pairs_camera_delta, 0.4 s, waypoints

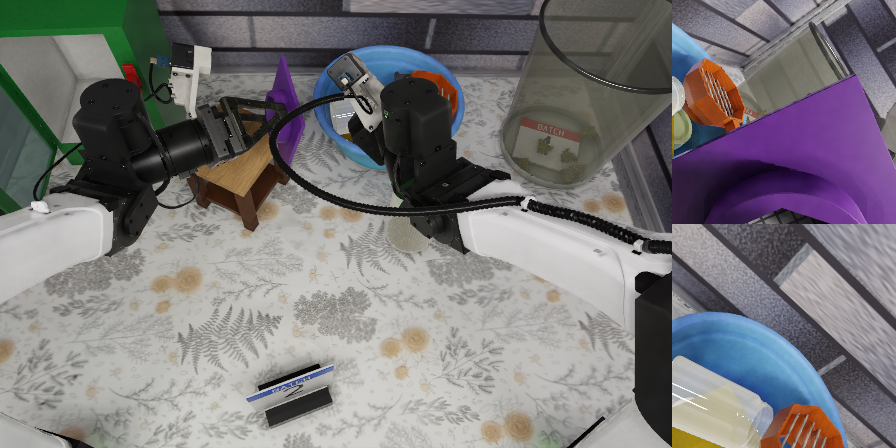R 65 -179 655, -12 -69 71, 75 -53 -39, 55. L -85 -136 608, 86 -39 34, 37 1 -93, 67. Camera 709, 2 -49 -87

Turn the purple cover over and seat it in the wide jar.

R: position x=-28 y=-5 z=-22 rotation rx=+6.9 ry=-14.8 rz=+1.7 | L: position x=-6 y=-73 z=-10 rotation rx=+3.9 ry=+13.5 rz=-6.6 grip=-26
